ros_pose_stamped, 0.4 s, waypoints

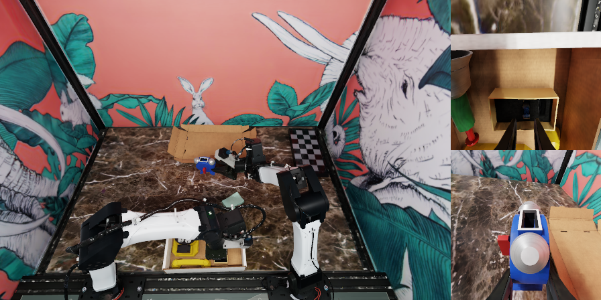R 416 -25 114, 21 92 -32, 97 -17 17, 32. L 110 -46 49, 0 -14 -99, -100 -1 0, 21. Camera -126 -58 870, 64 -1 -77, -1 -100 0
right_pose: {position: {x: 0.4161, y: -0.0251, z: 0.1142}, orientation: {x: -0.587, y: -0.561, z: -0.488, w: 0.320}}
right_gripper: {position: 0.0321}
left_pose: {position: {x: 0.1104, y: -0.0462, z: 0.0490}, orientation: {x: 0.710, y: -0.701, z: 0.048, w: 0.048}}
left_gripper: {position: 0.0210}

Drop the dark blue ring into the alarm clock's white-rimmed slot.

right_gripper: {position: 0.0101}
left_pose: {position: {x: 0.1102, y: -0.0480, z: 0.0307}, orientation: {x: 0.709, y: -0.701, z: 0.051, w: 0.048}}
